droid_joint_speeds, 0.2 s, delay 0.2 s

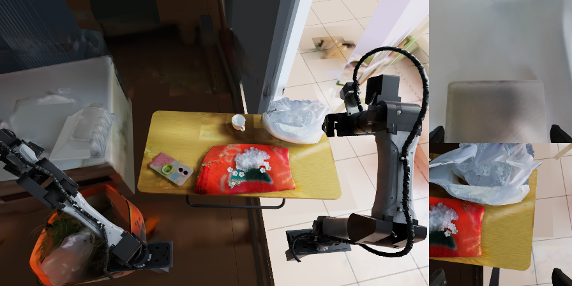R joints -13 76 99 -85 -7 -11, 270 -350 317, 49 1 -87, 0 -100 -2, 93. L joints 49 147 127 -36 -7 -10, 395 798 35, 27 50 -82, 88 -48 0, 92. Camera -141 48 968, 51 -2 -86, -8 -100 -2

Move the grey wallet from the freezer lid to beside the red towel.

[0.00, 0.00, 0.00, 0.00, 0.00, 0.00, 0.00, 0.00, -0.01, -0.01, 0.01, 0.00, 0.00, 0.04]
